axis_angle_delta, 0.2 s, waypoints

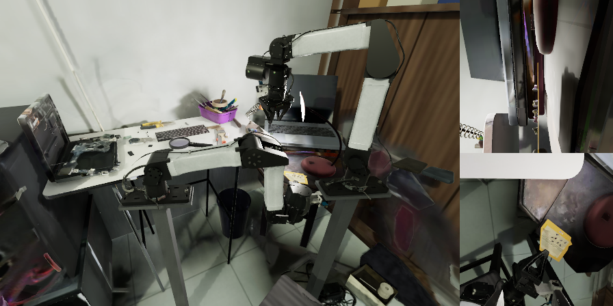R 206 -87 285, 24 -9 -97, 31 -94 17, 35. L 150 -188 30, 94 -34 -4, -3 3 -100, 0. Camera -515 125 589, 85 -6 -52, -7 -100 0

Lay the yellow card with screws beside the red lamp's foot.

right position: 0.0 0.0 0.0; rotation: -0.24 0.76 0.60 0.1; gripper: 3.6
left position: -0.1 -0.3 -0.2; rotation: -0.99 -0.10 0.00 2.2; gripper: 0.0
